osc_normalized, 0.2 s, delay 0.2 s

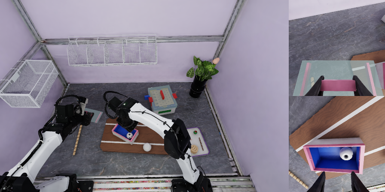R 282 30 123, 14 8 -99, -58 -80 -15, 42. L 349 254 168, 74 -20 -64, -27 -96 -1, 46. Camera -118 -63 881, 64 -1 -77, -2 -100 -1

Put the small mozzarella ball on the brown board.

[-0.001, -0.003, -0.054, -0.045, 0.032, 0.007, 0.09, 0.000, 0.000, 0.000, 0.000, 0.000, 0.000, 0.98]
